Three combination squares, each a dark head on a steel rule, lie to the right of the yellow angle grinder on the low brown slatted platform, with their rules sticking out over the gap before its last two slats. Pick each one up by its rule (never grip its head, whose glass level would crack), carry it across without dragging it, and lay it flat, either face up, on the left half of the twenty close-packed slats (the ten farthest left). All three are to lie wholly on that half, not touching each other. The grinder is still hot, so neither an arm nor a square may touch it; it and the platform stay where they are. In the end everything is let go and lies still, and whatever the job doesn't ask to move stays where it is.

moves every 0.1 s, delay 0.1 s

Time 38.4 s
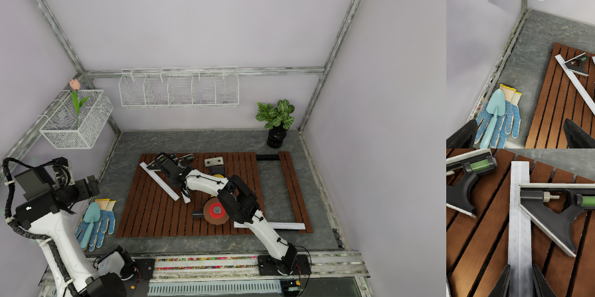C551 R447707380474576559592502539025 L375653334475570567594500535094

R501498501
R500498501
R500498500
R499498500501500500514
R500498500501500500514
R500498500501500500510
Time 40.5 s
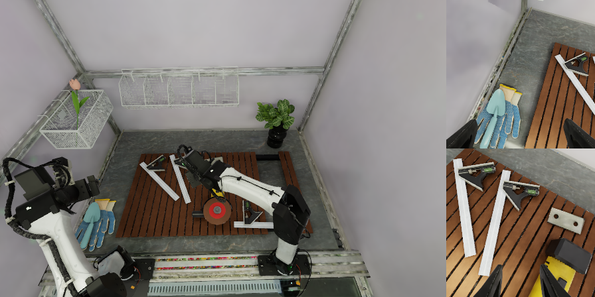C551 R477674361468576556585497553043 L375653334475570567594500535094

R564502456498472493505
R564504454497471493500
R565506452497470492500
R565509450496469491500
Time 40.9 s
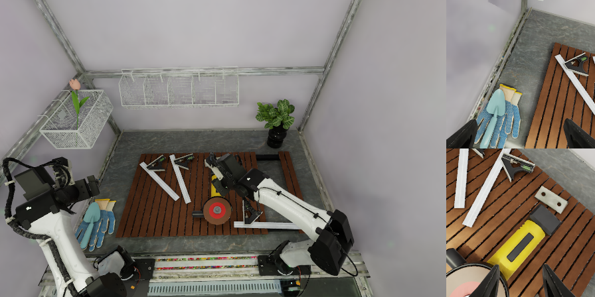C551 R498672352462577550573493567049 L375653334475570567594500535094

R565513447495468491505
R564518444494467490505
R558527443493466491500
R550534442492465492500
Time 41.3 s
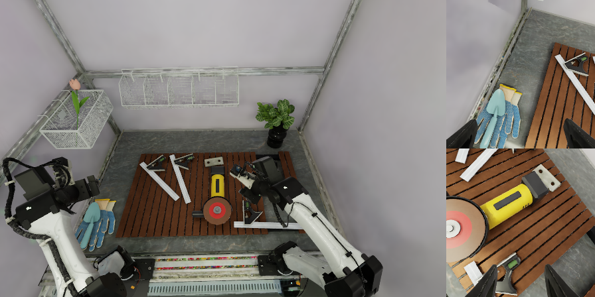C551 R525670341459580544556485581053 L375653334475570567594500535094

R539542443491465493500
R531545445491465496500
R523546449493467498500
R518545454494469500500
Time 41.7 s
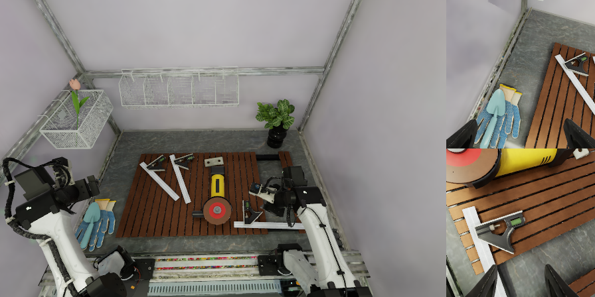C551 R543681330460586530536484592053 L375653334475570567594500535094

R510540460496471502500
R507534466497474503500
R501525472498479504500
R497520476497483505500
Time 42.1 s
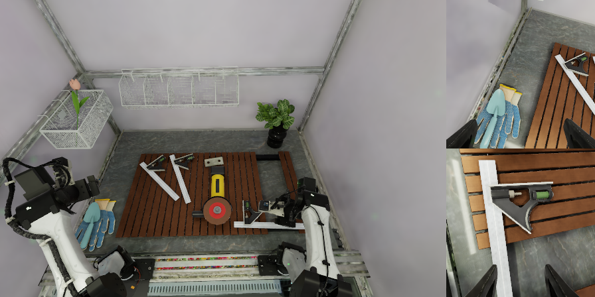C551 R551693322460589521516484597053 L375653334475570567594500535094

R492511480497488506500
R489506483496492507500
R487503485495495507500
R487503485494497508500
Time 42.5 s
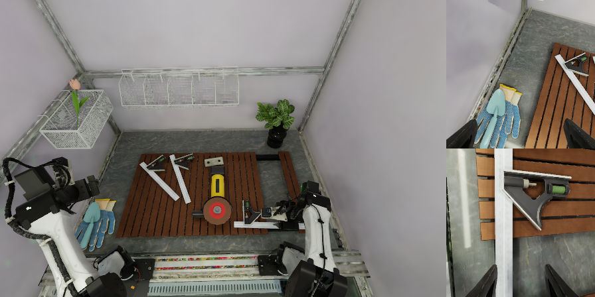C551 R553697320460590519505481598053 L375653334475570567594500535094

R487503485494498508500
R487502485494499508500
R488501486494499507500
R491500490496500505500
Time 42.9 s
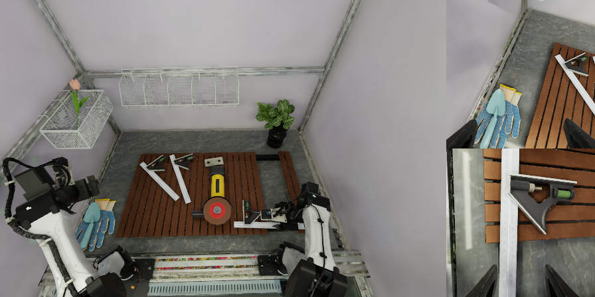C551 R551697318457589516503484599053 L375653334475570567594500535094

R495500494497500503500
R497500497
hold
hold
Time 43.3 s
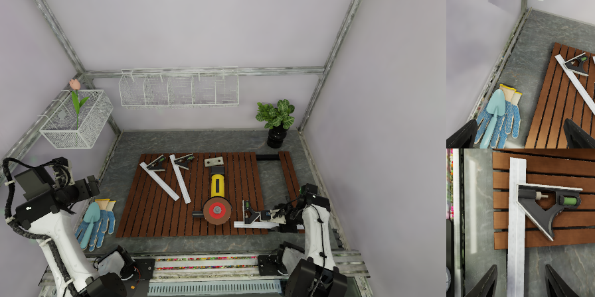C551 R549697316453587513504487599053 L375653334475570567594500535094

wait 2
R500509501498501501500
R500516501495501502500
R500516501496501501500
R501515504497501501500
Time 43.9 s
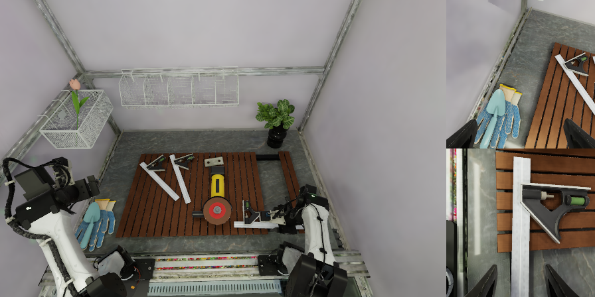C551 R549700315451587509504492600053 L375653334475570567594500535094

R502513506498500500500
R501514505498500501500
R501512505498500500500
R501511504498500500500
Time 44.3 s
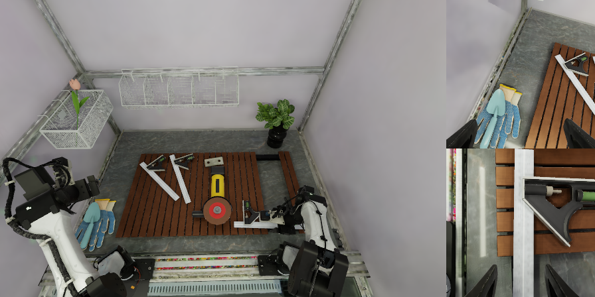C551 R549704316450586504505498600053 L375653334475570567594500535094

R501509505499500500500
R501510504498500500500
R501510503497500501500
R501508503
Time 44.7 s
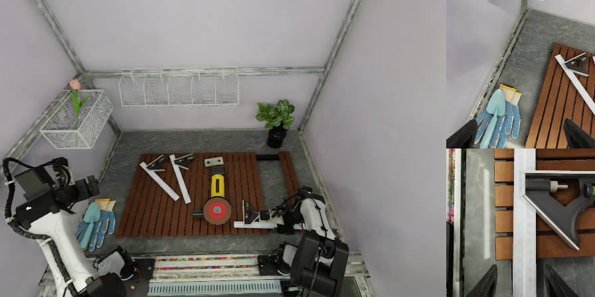C551 R549707316448586500505502600053 L375653334475570567594500535094

R501505502
R501503502
R501502502
R501501502
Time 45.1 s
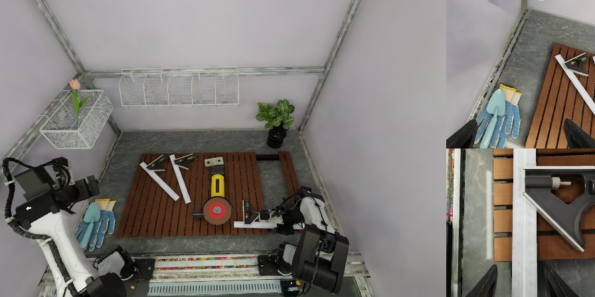C551 R549709316448585499505504600053 L375653334475570567594500535094

R501501502
R500501502
hold
hold
hold
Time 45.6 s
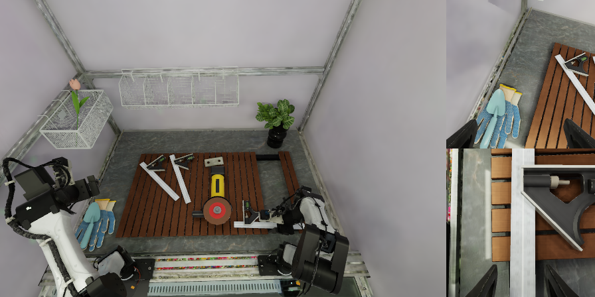C551 R549709317448585500505503600053 L375653334475570567594500535094

hold
hold
hold
R500500500500500500461
R500500500500500500461
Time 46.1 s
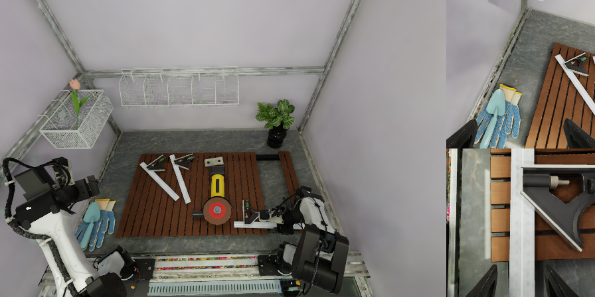C551 R549709317448585500505503600053 L375653334475570567594500535094

R500500500500500500478
R500500499500500500490
R500500499500500500490
R500500499500500500490
R499494501502500500490
R497488502504500501490
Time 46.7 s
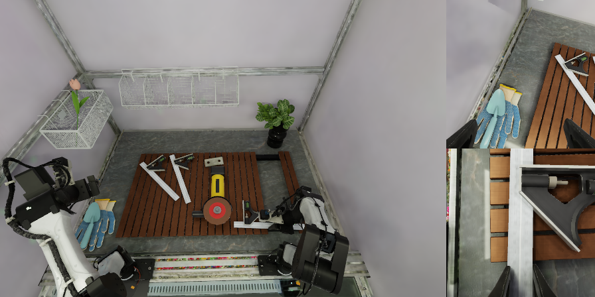C551 R549709317448585500505503600025 L375653334475570567594500535094

R503474502503503501490
R508461501501506502490
R513455501499507502490
R515455500498507501490
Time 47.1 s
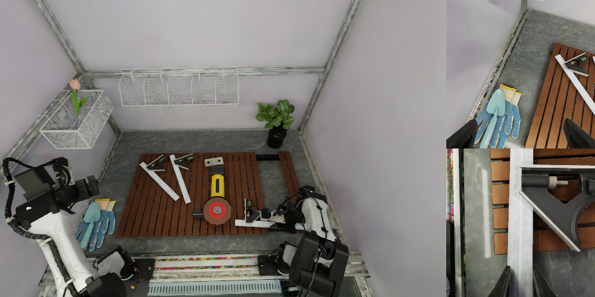C551 R551704317450586504509501600025 L375653334475570567594500535094

R507469496497503502490
R500481494497500503490
R496489494498499503490
R497491497500499503490
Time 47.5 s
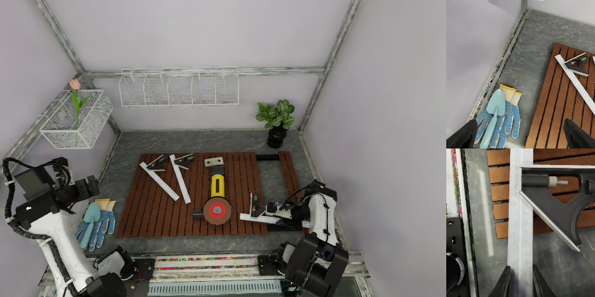C551 R555696317451587504514503599025 L375653334475570567594500535094

R498491500
R499491501502499502490
R499492502502499502490
R499494503
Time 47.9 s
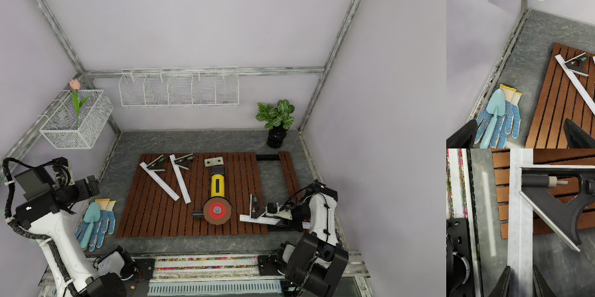C551 R555696316450586503514505599025 L375653334475570567594500535094

R498496502
R497498502
R498498502
R498499502
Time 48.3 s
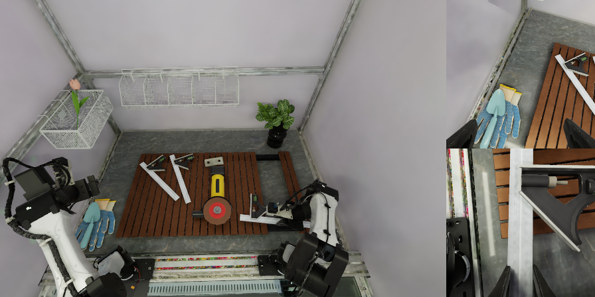C551 R555695317450586503513504599025 L375653334475570567594500535094

R499499502
hold
hold
hold
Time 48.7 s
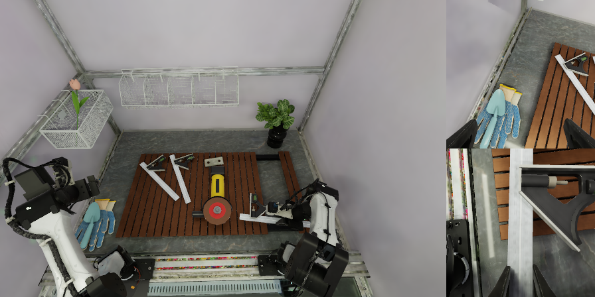C551 R554694317448586504513503599025 L375653334475570567594500535094

hold
R500492507501502500490
R501483514501505500490
R497464528502509500490
R493450537502513501490
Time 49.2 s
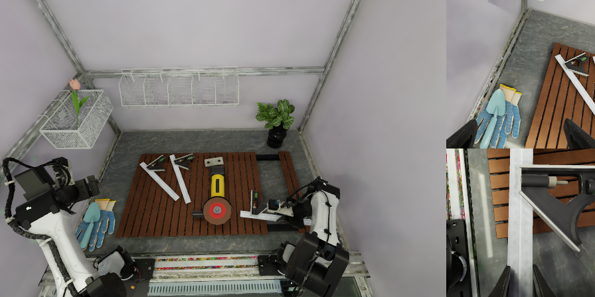C551 R555691320449586507515501599025 L375653334475570567594500535094

R471446540502513503490
R452449539502514504490
R433463530501513505490
R427471527503515505490
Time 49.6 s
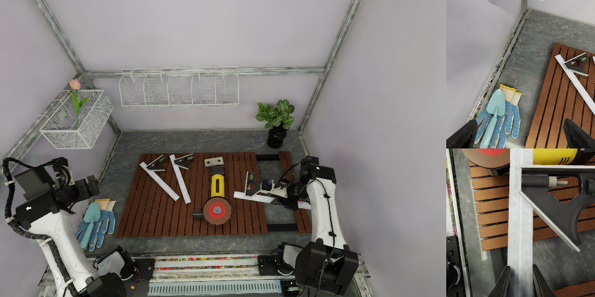C551 R548676331450586512519497598025 L375653334475570567594500535094

R423479525506518505490
R421481527509520504490
R419482532512522504490
R416481536513523506490
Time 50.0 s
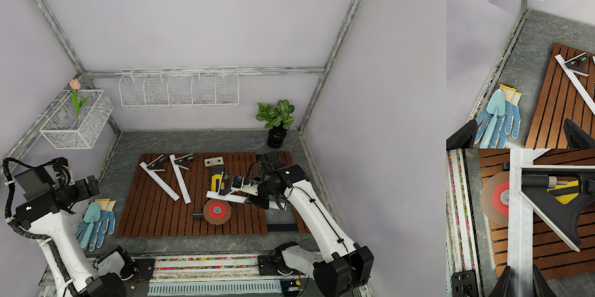C551 R519671328449586506519505598025 L375653334475570567594500535094

R412480540514524508490
R407475542516523510490
R404471541518522512490
R401467539519521514490
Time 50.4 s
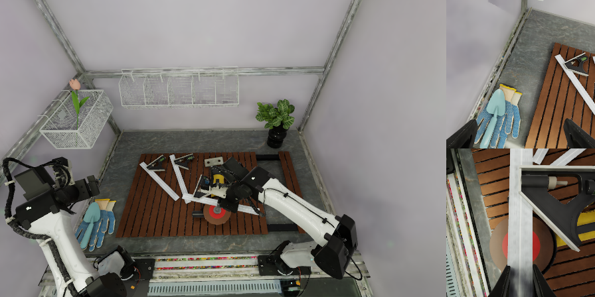C551 R494674327454589507527506596025 L375653334475570567594500535094

R400466537518520515490
R399465535518519516490
R400465532517518516490
R402465529516517516490
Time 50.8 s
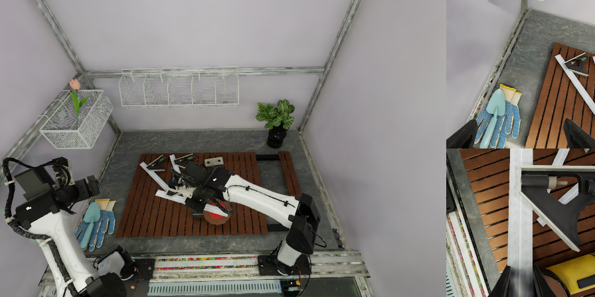C551 R466674328455588512534504594025 L375653334475570567594500535094

R407467528516517516490
R414471526515516515490
R428486525514515513490
R438500525513514511490
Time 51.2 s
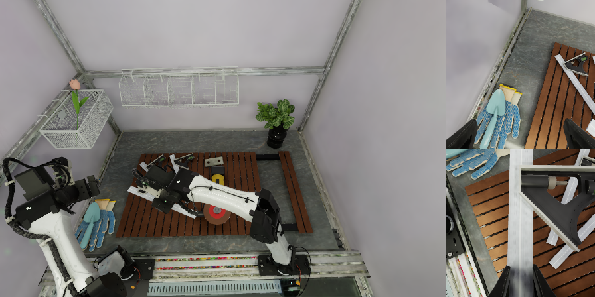C551 R439673329452586518539503592025 L375653334475570567594500535094

R455514526513513510490
R464519527514511511490
R471517528515510513490
R470513529516509515490
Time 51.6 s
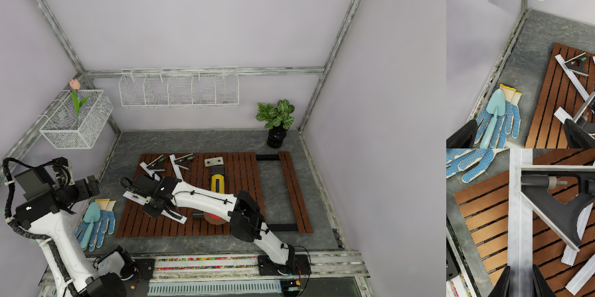C551 R431685329456588518542503591025 L375653334475570567594500535094

R468509529516509516490
R468505530516509517490
R470501529516509516490
R472497529516508516490
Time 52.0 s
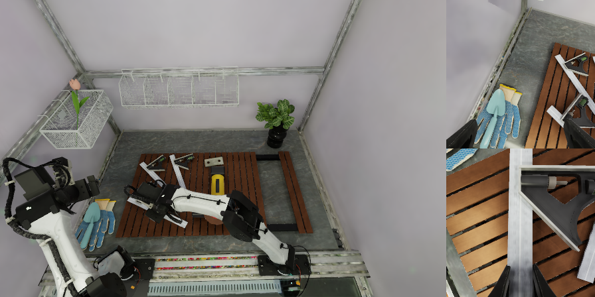C551 R430699330457588518543503590025 L375653334475570567594500535094

R473492528516508516490
R474488528516508515490
R479491523513507512490
R484495517510506509490
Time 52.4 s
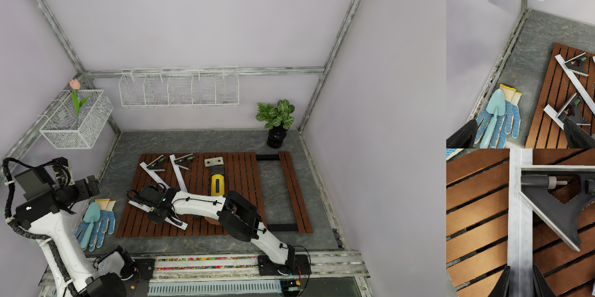C551 R429705330455588518543503590025 L375653334475570567594500535094

R489500512507505506490
R492505508505503504490
R490501510506504505490
R490500512507504505490
